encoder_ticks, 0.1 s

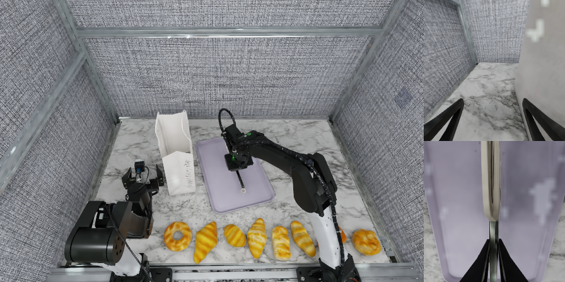R joints 36 129 106 -53 4 20, 409 -27 60, 23 8 -97, 26 -97 -1, 14. L joints -1 88 9 71 -13 3, 356 333 134, 97 20 -14, 19 -98 -8, 93. Camera -111 75 880, 63 0 -78, -1 -100 0
2453,3515,3259,1441,2096,2275,14,2031,3054,2156,2859,1903,2081,93

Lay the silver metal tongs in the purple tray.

2459,3540,3229,1529,2123,2287,9,2031,3054,2156,2859,1903,2081,93
